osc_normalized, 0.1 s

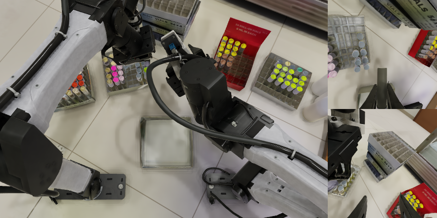R 298 -40 228, 90 22 -37, 36 -85 38, 44. L 327 50 175, 20 -32 -93, 10 -93 34, 13. Camera 4 1 710, 31 1 -95, 0 -100 -1

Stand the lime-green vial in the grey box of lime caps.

[-0.045, 0.022, 0.026, 0.019, -0.050, 0.016, 0.04, 0.017, -0.036, 0.022, -0.018, 0.036, 0.035, 0.85]
